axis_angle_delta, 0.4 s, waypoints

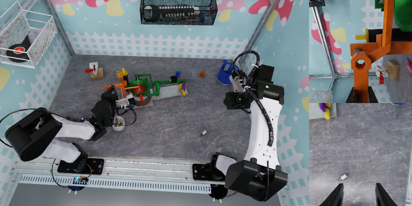R 238 -336 230, 48 8 -87, 15 -99 0, 43. L 324 187 171, 100 4 -4, -4 3 -100, 15. Camera -198 -32 845, 56 2 -83, 5 -100 1

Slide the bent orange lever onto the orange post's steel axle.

right position: 0.0 0.0 0.1; rotation: -0.36 -0.93 0.05 0.7; gripper: 4.4
left position: 0.1 -0.1 0.5; rotation: -0.19 0.83 0.53 0.3; gripper: 0.0
